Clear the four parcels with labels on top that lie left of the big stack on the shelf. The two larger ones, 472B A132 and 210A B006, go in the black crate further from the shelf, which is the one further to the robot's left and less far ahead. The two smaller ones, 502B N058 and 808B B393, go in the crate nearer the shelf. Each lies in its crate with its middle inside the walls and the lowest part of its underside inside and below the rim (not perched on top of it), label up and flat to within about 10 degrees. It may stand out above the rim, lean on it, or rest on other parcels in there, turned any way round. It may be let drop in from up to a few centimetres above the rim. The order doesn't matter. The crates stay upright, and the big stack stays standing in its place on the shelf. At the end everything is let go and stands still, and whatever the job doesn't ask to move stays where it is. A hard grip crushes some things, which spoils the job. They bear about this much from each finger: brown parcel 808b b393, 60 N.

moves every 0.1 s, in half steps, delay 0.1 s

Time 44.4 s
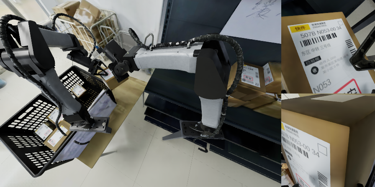C562 R455613341445576536549564440056 L444612347583555491525448418090

R342484524525490533500 L394540425468494490500
R344488516525486535495 L394534429472494489500
R346492508525484535500 L395530434474492490500
R348498498525480535495 L398530432474492488500
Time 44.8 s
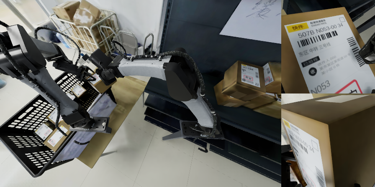C562 R434618341437569535548570448051 L421621344583556502536449422090

R351502493524478537500 L400530431475492486500
R362504486522478538495 L411532428476494482500
R374506479520478538500 L423530425477494480500
R396504478516482534500 L446524431479496481500
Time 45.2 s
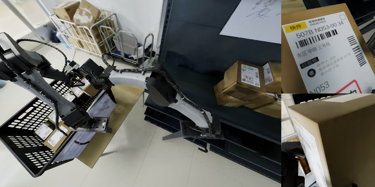C562 R415625338425559532544579458046 L401629340581558511546450426090

R413502477515484532500 L462516436479498479500
R445480487511492524500 L495502448480502477500
R469458499509498519500 L518490457479506474500
R501490484501498504500 L509492484488504484500
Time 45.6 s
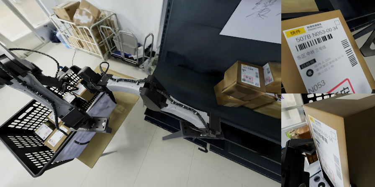C562 R406627336419551529540584463046 L392632337580558514549450429090

R523534465494496492500 L482502509499500496500
R528530463495496490500 L477502512
R512486468 L491500503495502490500
R492422479504496514500 L503480490488502484500
